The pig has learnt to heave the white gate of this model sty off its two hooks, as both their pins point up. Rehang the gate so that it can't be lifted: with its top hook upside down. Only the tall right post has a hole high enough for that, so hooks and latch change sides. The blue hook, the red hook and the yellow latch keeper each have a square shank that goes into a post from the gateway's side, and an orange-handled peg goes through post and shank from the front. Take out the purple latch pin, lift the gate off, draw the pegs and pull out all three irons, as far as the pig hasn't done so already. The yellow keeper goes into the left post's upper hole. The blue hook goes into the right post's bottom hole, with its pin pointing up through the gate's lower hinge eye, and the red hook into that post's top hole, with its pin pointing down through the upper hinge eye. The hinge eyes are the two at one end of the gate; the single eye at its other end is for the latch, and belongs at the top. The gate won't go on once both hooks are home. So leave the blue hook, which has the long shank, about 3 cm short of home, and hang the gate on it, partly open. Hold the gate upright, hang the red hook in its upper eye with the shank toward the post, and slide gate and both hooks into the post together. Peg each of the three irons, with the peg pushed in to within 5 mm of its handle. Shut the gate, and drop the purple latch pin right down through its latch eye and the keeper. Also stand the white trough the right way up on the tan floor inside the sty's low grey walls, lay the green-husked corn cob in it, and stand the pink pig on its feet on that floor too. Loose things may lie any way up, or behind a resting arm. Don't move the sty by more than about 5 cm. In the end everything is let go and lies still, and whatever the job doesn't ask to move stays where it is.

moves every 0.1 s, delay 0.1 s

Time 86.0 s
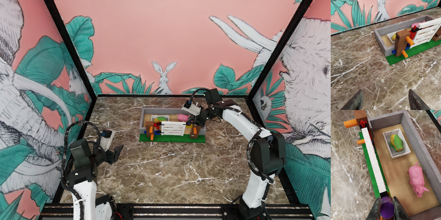C550 R534684374437576517530503595019 L447678339536546581590507456064

R500490501
R500489501
R500490501
R500490501
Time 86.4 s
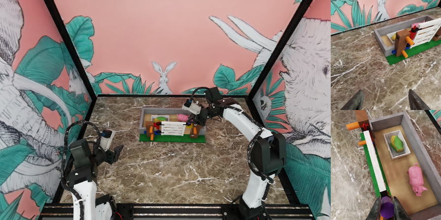C550 R534682374437576517530503595019 L447678339536546581590507456064

R500490501
R499490502
R499490502
R499490502
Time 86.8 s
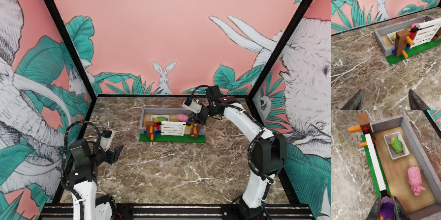C550 R534679373437576517530503595019 L447678339536546581590507456064

R500492502
R500492502
R500492502
R499492502
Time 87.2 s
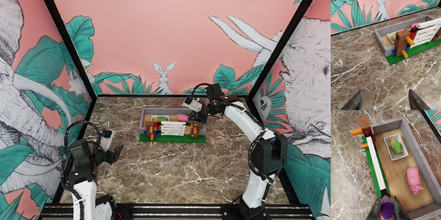C550 R534676373437576517530503595019 L447678339536546581590507456064

R499492503
R499493503
R499494503
R499496503
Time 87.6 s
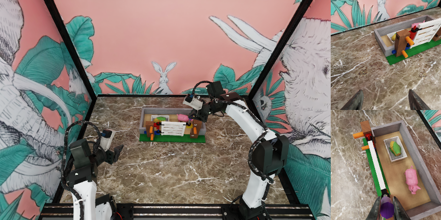C550 R534672374437575518530502595019 L447678339536546581590507456064

R500497502
R500499502
R500502502
R500506502
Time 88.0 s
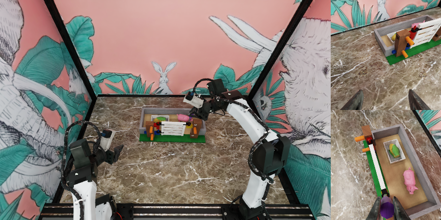C550 R534669373436575519530501596019 L447678339536546581590507456064

R500508503
R499508503
R499507504
R499507504
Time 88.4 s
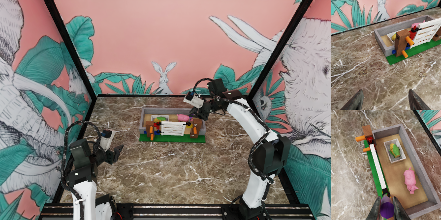C550 R534669373436575518529502596019 L447678339536546581590507456064

R499507504
R499507504
R499507504
R499507504
R499508504
R499508504
R499508504
R499508504
R499508504
R499507504
R500505504
R500501503
R500499502
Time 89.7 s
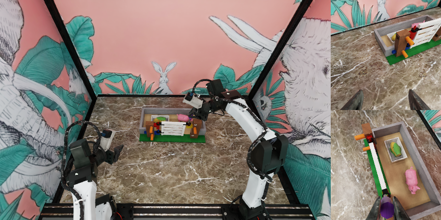C550 R534671373437576517529504596019 L447678339536546581590507456064

R500498502
R500499502
R500499502
R500499502
R500499502
R500499502
R500496501
R499493500500501501490
R495486493495501501490
R490482485490502501490
R483480473482504501490
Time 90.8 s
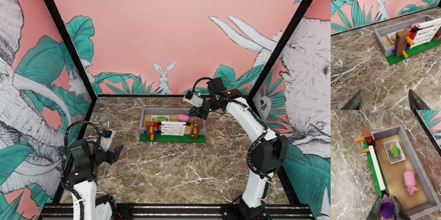C550 R533666374436574518530503595019 L447678339536546581590507456064

R479484461476504501490
R485494466478504500490
R486504463475505499490
R485511461472506499490
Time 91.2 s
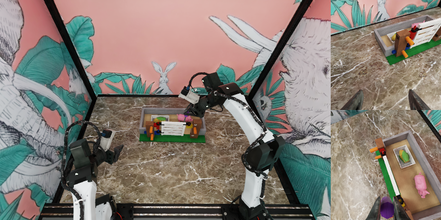C550 R526660366434575508532518593019 L447678339536546581590507456064

R481520459471506500490
R479526459472506500490
R484528466476506500490
R486526469479506500490
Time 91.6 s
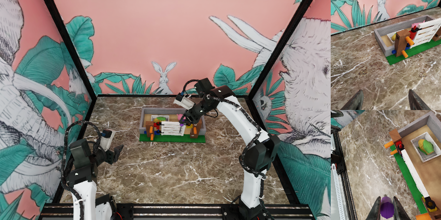C550 R520668355435575490536542583019 L447678339536546581590507456064

R484521471483506502490
R483519470484505503490
R482519469484505504490
R482518470484505504490
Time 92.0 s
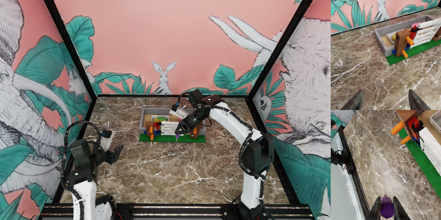C550 R514678347434573479540557572019 L447678339536546581590507456064

R483518471485505504490
R482518470484505504490
R481518470484506504490
R481517470484505504490
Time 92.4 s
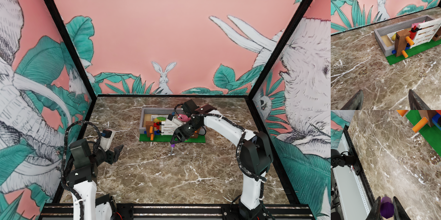C550 R509688339433568470543569559019 L447678339536546581590507456064

R481518471484505504490
R481518471484505505490
R482520472484505504490
R481523471483505504490
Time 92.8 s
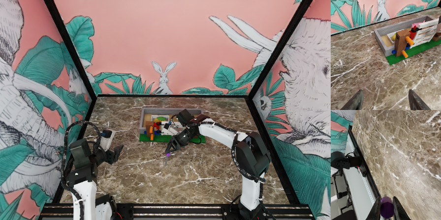C550 R503696331430561463544578545019 L447678339536546581590507456064

R480525472482505504490
R482526474482505503490
R485529477483504502490
R488527480486503501490
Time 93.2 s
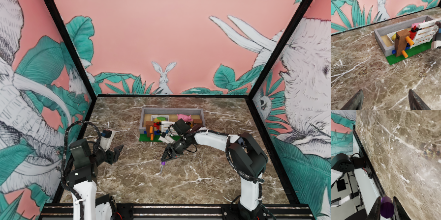C550 R498703324426553458543585531019 L447678339536546581590507456064

R490524483488502501490
R493518485491502501490
R496516488493501501490
R499515489494501500490
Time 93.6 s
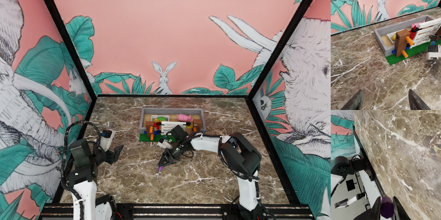C550 R495709321424548456543588523019 L447678339536546581590507456064

R500515491495500500490
R501516490496499499490
R502516489496499499490
R503513489496499499490
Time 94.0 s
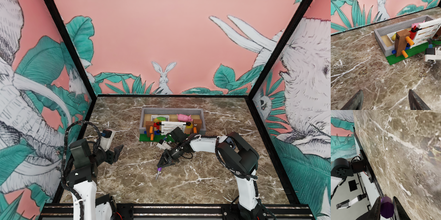C550 R494712321424547456542588521019 L447678339536546581590507456064

R504513489496499499490
R503513490497499499490
R504513490497499498490
R504511489496499498490
